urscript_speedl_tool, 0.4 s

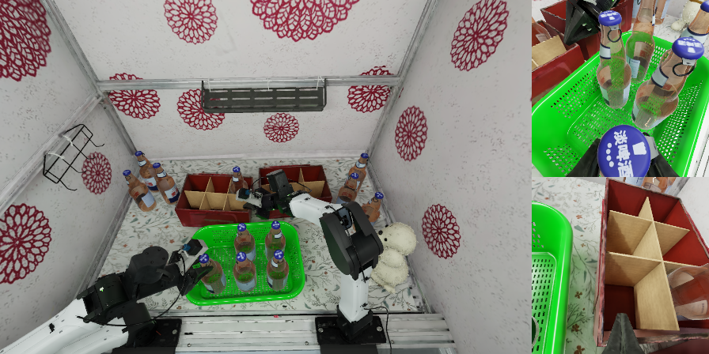R -82 731 506, -81 55 22, 9 -25 96, 0. L -182 680 271, 66 55 51, 61 0 -79, 38. Camera 865, -1 74 67, 100 1 0

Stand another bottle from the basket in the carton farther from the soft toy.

speedl(in_tool([0.000, -0.001, 0.000, 0.00, 0.00, 0.00]), a=5) # right
rq_move(255) # right
speedl(in_tool([0.011, -0.002, -0.017, 0.02, -0.15, -0.01]), a=5) # left
rq_move(255) # left
